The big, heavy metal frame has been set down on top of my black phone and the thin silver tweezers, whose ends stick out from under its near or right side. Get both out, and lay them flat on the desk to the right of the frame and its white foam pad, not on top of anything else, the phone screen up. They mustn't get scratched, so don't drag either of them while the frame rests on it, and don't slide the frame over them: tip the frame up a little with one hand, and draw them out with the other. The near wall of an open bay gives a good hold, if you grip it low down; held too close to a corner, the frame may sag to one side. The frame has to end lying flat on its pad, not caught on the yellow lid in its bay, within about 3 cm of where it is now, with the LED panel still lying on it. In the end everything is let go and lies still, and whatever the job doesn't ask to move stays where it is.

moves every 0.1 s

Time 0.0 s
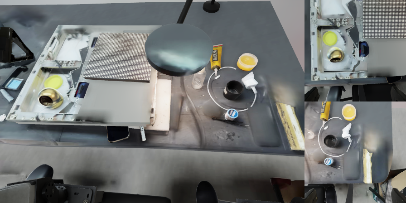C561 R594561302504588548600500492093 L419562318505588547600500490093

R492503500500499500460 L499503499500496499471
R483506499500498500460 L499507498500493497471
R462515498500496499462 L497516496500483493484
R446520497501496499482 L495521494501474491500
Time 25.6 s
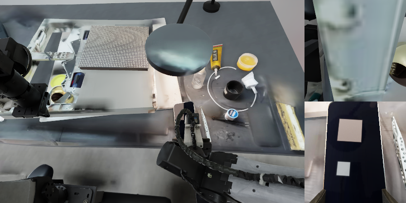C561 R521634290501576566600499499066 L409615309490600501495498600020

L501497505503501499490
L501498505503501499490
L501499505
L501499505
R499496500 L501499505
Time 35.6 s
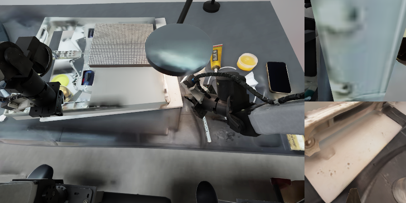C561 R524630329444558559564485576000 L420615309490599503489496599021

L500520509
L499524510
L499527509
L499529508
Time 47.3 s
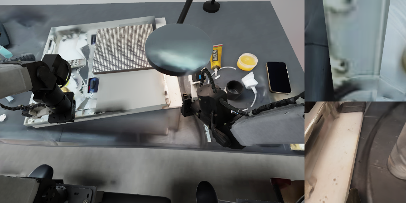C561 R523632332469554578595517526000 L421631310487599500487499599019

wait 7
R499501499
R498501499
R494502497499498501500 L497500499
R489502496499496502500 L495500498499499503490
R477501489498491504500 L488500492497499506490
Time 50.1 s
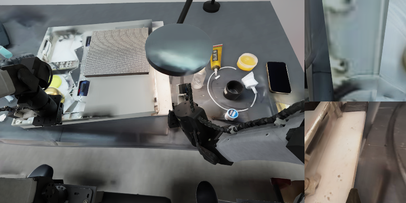C561 R513632322473552581596517521000 L411631308487599500492499600019

R495499493498497502500 L495501494499501503490
R503500496498500500500 L498501496500501502490
R510501499498502499500 L501501498501501500490
R510501498 L500501498
R508501498 L500501497
R507501496 L500501496
R506501497 L500501496
R506501497 L500501496
R506500497 L500501496
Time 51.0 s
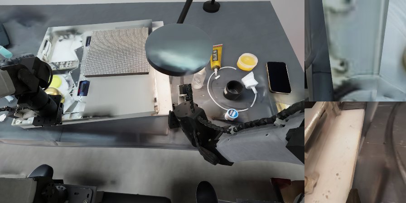C561 R513633322474553580596517520000 L411631308487599500492499600019

R505499498 L500501496
R503497499 L500501496
R501498500 L500501496
L500501496
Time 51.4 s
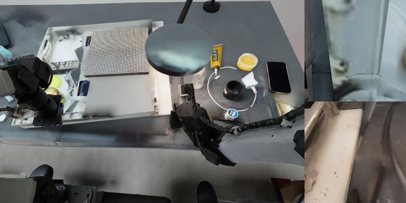C561 R514633321474554580597517520000 L411631308487599500492499600019

L500501496
L500501496
L500501496
L500501496
R501499499 L500500497500501500540
R503497498 L501500497500501500540
R507494494 L501498499500501500535
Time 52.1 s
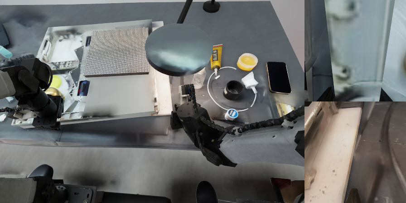C561 R515633321474554580597517520000 L410631307485599500492499600058

R509490492 L503495501501502499506
R509488485 L505490503
R508488480 L506486503
R505489471 L508471503
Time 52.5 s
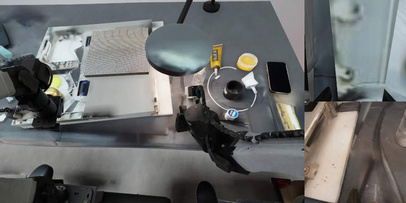C561 R519628316473553580596518520000 L410631307485599499492500600062

R503489466 L511455504501502498500
R502488464500502497500 L512440500502502498500
R505487466499504495500 L513434492501502498500
R508483471496506492500 L511441480498502498500
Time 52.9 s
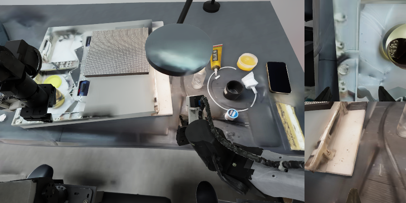C561 R517622304471553580596518522000 L410615310484599504491495599062

R511481473494508488500 L509449473496502498500
R512482478493509486500 L508466475496502497500
R511482482493508486500 L508478480496503497500
R514493487495507487500 L508487487498503497500
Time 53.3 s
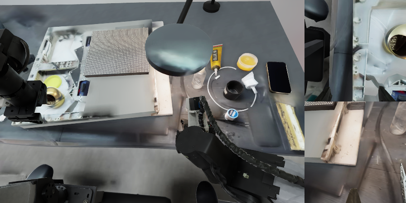C561 R517614298478559578598513517000 L411607304484599501491498600062

R514500492496506489500 L508489493499503498500
R511502496498504492500 L507489497501503498500
R506499499500503495500 L507489498501503498500
R501495501501502498500 L507489499502503498500
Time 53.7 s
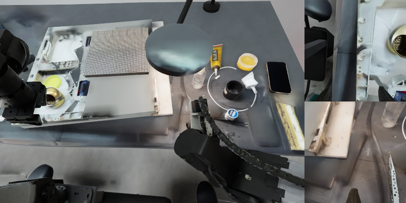C561 R521616296485564576599506514000 L411606303484599499491499600062

R499493502 L506491500502503498500
R498492503 L506494500501502498500
R497493503 L505498500
R498496502 L504500500
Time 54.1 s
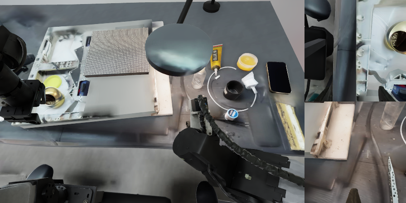C561 R520615296486563576599506513000 L412604303485599501492498600062

L502501500
hold
hold
hold
